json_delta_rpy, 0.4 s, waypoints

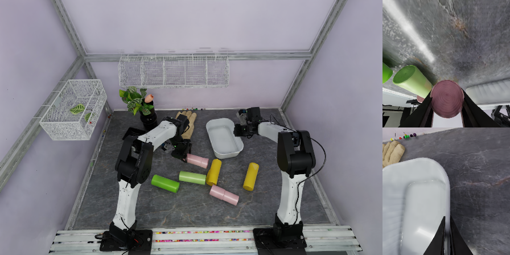R 524 -211 49, 51 32 -80, 18 -95 -27, 4. L 349 66 63, -13 -32 -94, 93 -36 -1, 39. Camera -124 51 872, 64 -1 -77, -1 -100 0

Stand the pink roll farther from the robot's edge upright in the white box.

{"right": {"position": {"x": 0.5, "y": 2.4, "z": 0.0}, "rotation": {"roll": -0.1, "pitch": 0.0, "yaw": 0.2}, "grip": 0.00}, "left": {"position": {"x": -3.6, "y": 4.9, "z": 15.6}, "rotation": {"roll": 0.0, "pitch": 0.4, "yaw": 0.2}, "grip": 0.00}}
